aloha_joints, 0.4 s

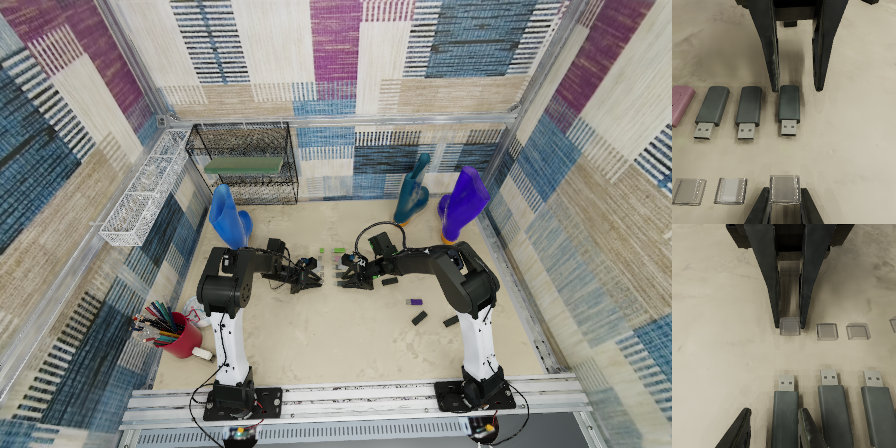R joints 28 121 69 -5 -48 -46, 343 20 30, -4 82 -57, 100 1 -5, 29. L joints -8 121 63 -19 59 74, 351 112 15, 0 -86 -50, -100 0 1, 16. Camera -120 53 896, 64 -1 -77, -3 -100 -1
[-0.142, 2.110, 1.102, -0.323, 1.022, 1.298, 0.18, 0.489, 2.117, 1.205, -0.081, -0.829, -0.807, 0.32]

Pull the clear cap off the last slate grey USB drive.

[-0.140, 2.107, 1.108, -0.331, 1.031, 1.304, 0.01, 0.346, 1.967, 1.153, -0.204, -0.866, -0.888, 0.54]
